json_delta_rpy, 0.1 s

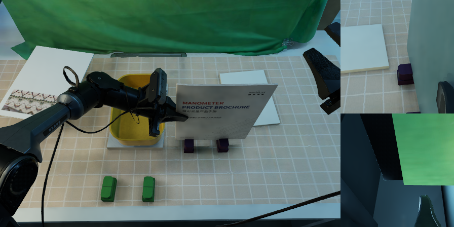R 266 -212 475, 84 53 12, 7 12 -99, 45. L 323 -19 180, -3 -89 -46, -100 5 -2, 5. Camera -4 5 732, 52 1 -86, 1 -100 -1

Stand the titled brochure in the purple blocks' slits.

{"left": {"position": {"x": -0.5, "y": 0.0, "z": -2.5}, "rotation": {"roll": 0.4, "pitch": 0.0, "yaw": 0.0}, "grip": 0.00}}
